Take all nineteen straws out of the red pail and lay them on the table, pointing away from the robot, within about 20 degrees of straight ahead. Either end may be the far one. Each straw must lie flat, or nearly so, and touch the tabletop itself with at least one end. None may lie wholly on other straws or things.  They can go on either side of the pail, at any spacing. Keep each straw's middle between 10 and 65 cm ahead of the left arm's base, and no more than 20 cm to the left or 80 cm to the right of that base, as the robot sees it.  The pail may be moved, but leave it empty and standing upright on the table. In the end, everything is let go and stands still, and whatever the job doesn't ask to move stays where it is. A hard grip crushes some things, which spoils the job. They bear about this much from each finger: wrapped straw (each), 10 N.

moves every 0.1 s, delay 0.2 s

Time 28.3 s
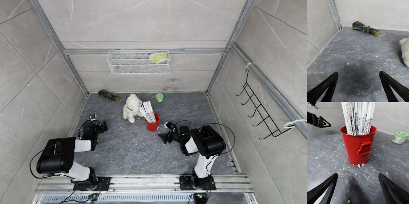C550 R516712363427533560565502576094 L398707377483544588598500520094

R475507525
R475507527
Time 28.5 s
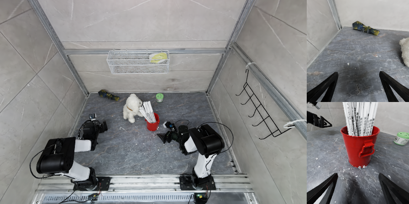C550 R513712365426532559563502578094 L398707377483544588598500520094

R478506526500504500500
R484503522500505500500
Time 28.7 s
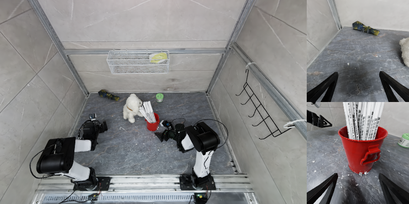C550 R509713367425532558561501579094 L398707377483544588598500520094

R487503520499505500500
R492504515498504499500
